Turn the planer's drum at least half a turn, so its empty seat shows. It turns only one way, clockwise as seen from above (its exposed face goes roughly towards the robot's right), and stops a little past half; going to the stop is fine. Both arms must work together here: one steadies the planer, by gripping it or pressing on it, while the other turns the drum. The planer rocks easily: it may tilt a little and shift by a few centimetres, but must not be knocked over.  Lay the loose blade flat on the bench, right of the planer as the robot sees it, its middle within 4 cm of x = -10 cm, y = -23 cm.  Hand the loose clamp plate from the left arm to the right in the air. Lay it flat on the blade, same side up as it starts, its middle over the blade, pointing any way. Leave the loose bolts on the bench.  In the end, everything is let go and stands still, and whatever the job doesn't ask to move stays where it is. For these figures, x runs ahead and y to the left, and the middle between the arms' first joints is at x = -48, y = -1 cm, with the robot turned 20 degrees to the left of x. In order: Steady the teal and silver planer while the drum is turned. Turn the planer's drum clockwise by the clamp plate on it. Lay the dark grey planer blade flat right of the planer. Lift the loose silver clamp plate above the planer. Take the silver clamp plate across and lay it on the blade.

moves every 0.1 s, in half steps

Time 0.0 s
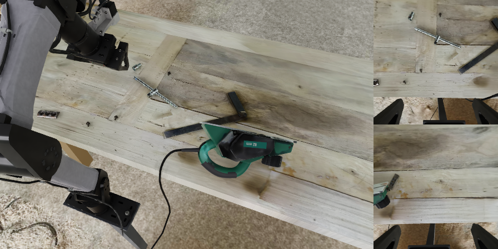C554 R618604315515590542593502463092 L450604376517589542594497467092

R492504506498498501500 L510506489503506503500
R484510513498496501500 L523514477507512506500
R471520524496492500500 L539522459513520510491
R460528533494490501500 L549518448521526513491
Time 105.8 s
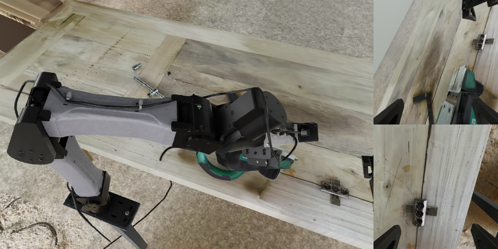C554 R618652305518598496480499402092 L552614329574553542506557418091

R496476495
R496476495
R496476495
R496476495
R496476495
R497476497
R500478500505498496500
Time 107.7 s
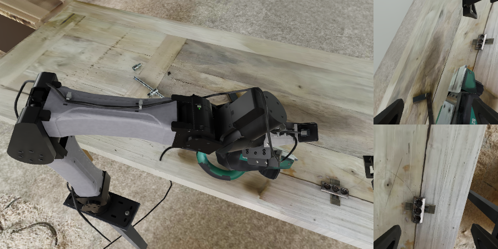C554 R617649304519598496481500402092 L552614329574553542506557418091

R502500504
R502500504
R502500504
R502500504
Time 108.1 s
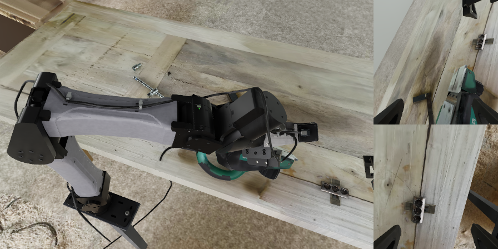C554 R617649304519598496481500402092 L552614329574553542506557418091

R502500504
R502500504
hold
R502500504
R502500504
done
